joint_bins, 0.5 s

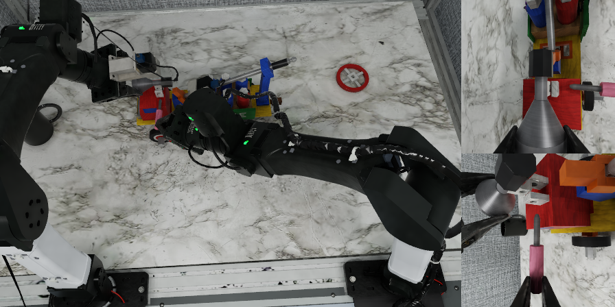R joints 55 111 73 10 -4 74, 311 158 145, 44 76 -48, -4 -52 -85, 12. L joints -1 103 88 -57 29 85, 399 212 167, 26 -49 -83, -96 -5 -27, 42. Camera -24 27 790, 38 -1 -93, -5 -100 -1

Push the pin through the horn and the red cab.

128 128 128 128 128 128 0 128 127 122 133 128 128 0
